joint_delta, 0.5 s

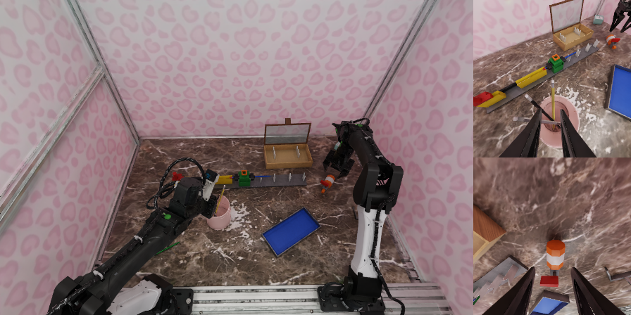R joints -7 136 125 -79 -1 30, 457 -358 72, -2 3 -100, -61 -79 -2, 56. L joints -27 63 40 -15 3 3, 295 140 175, 68 -42 -61, -53 -85 -1, 29. Camera -117 58 883, 63 0 -77, -1 -100 -1

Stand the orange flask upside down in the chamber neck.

R498504503481496499501 L497506497506502500499
